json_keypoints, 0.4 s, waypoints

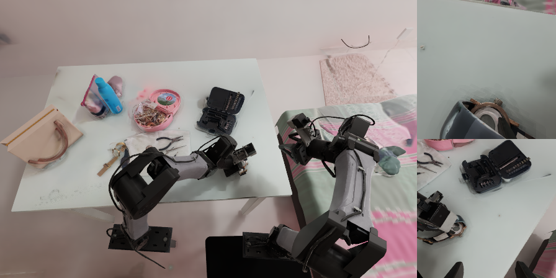R 308 -249 192, 51 56 -65, 74 -68 -1, 54. L 294 -119 25, 28 -65 -70, -93 -38 -1, 18. Camera -25 -6 827, 46 3 -89, 6 -100 0
{"right": {"points": [246.8, -316.2, 270.1, 281.2, -223.9, 192.2, 335.5, -273.9, 191.9]}, "left": {"points": [260.3, -40.2, 109.2, 276.0, -126.1, 24.5, 311.5, -111.5, 25.1]}}

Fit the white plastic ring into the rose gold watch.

{"right": {"points": [246.9, -316.2, 270.2, 281.1, -223.8, 192.3, 335.8, -274.3, 192.0]}, "left": {"points": [259.9, -29.9, 137.6, 277.5, -117.3, 55.1, 312.5, -103.1, 56.1]}}
